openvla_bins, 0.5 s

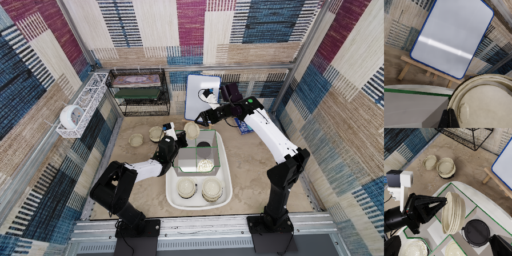R 53 -47 773, -68 17 71, 64 -34 69, 92. L -44 27 885, 39 -59 71, 78 -20 -60, 1. Camera 891, -2 -64 -77

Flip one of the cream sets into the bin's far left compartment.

120 130 137 128 128 128 254 128 120 125 141 135 120 0
